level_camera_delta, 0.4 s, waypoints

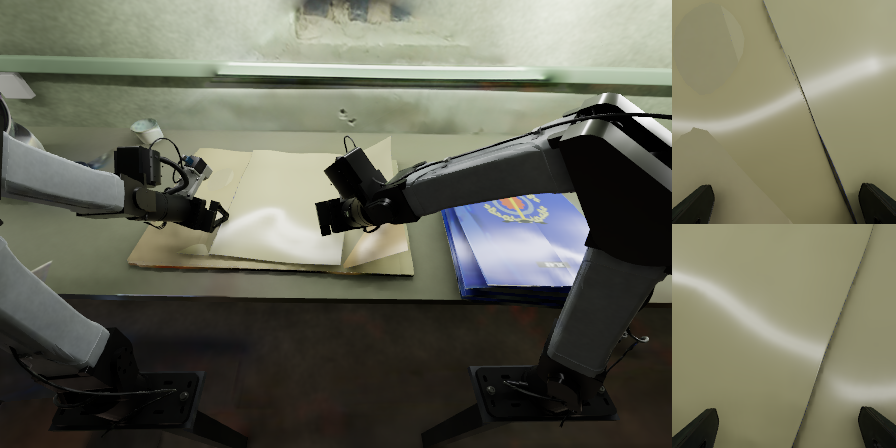R 18 478 449, -26 74 61, 94 6 33, 92. L -298 504 482, 29 73 62, 92 -4 -38, 92. Camera 536, 1 75 66, 100 -1 0

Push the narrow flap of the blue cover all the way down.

R514523499499505501501 L499511495497499501501
